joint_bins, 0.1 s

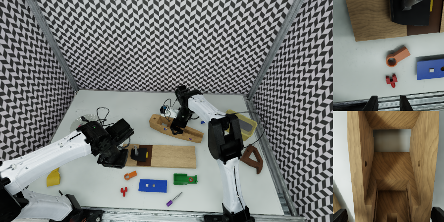R joints 22 129 110 -62 -11 -48, 429 -95 64, 6 23 -97, 94 -33 -2, 94. L joints -43 77 64 -71 -1 -38, 177 145 136, 7 -5 -100, -8 -100 5, 26. Camera -110 -51 817, 65 2 -76, 4 -100 1

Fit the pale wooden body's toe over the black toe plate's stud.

128 129 126 131 128 128 255 128 128 128 128 128 128 71
